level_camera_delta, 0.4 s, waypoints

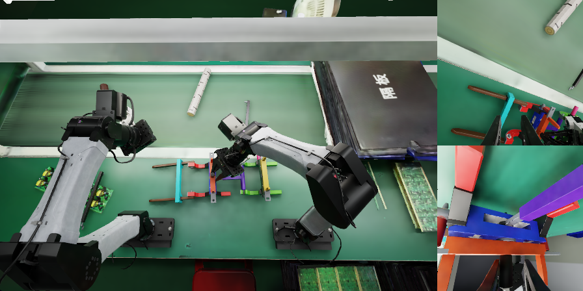R -19 687 172, -55 75 -36, 55 0 -84, 28. L -232 595 266, 19 93 32, 85 -32 43, 23. Camera 773, -1 92 38, 100 2 0

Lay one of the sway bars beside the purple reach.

R507461512501501503501 L500500500500500500501
